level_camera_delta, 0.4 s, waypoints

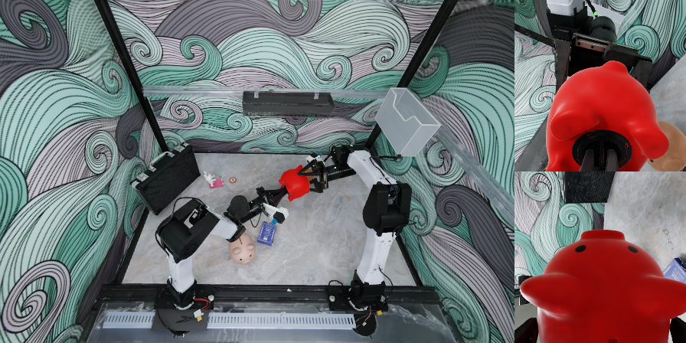R 188 632 507, -95 30 -11, 30 95 3, 95. L 110 650 466, 85 -20 49, 34 91 -23, 8. Camera 868, 1 75 66, 100 -2 0

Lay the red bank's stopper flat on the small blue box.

R500500500500500500459 L503502503502499501501
